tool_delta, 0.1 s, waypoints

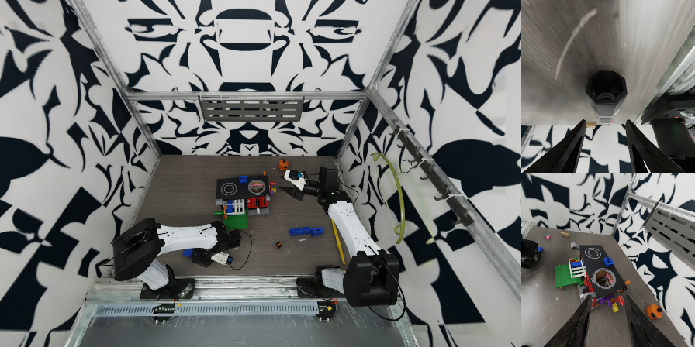R 96 614 457, -86 29 42, 33 -32 89, 43. L -240 840 248, -50 86 9, -21 -2 -98, 57. Camera 891, 1 77 63, 100 -1 0

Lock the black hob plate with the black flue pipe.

R500500500500500500499 L504494516501503499501
